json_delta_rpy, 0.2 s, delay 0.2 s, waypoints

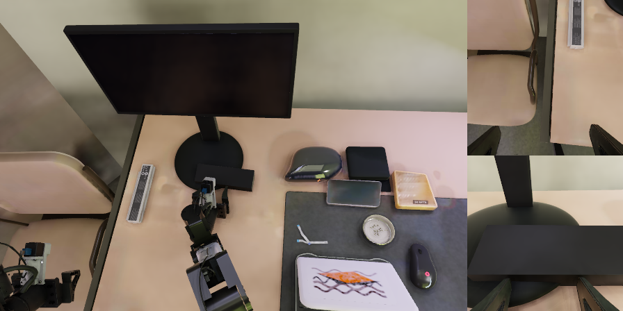R 566 -28 23, 95 -12 -27, -12 -99 2, 67. L 256 311 182, 60 4 -80, 6 -100 0, 90. Camera 142 -205 985, 49 11 -86, 7 -99 -9

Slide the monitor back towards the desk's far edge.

{"right": {"position": {"x": 24.4, "y": -10.7, "z": 18.4}, "rotation": {"roll": 1.5, "pitch": -3.2, "yaw": -0.4}}, "left": {"position": {"x": 0.0, "y": -0.8, "z": -0.4}, "rotation": {"roll": 0.0, "pitch": 0.1, "yaw": 0.1}, "grip": 0.97}}
